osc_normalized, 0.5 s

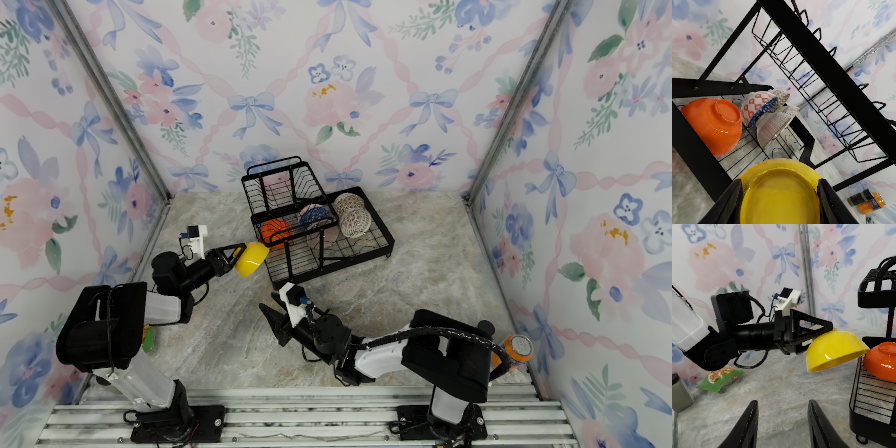R 215 98 196, 59 81 2, 79 -58 -19, 36. L 392 211 166, 71 -71 -4, -47 -51 72, 51. Camera -125 -42 895, 64 -2 -77, -1 -100 2

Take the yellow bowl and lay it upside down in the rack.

[0.000, 0.000, 0.000, 0.000, 0.000, 0.000, 0.23, 0.015, -0.076, 0.011, 0.167, -0.241, -0.022, 0.78]
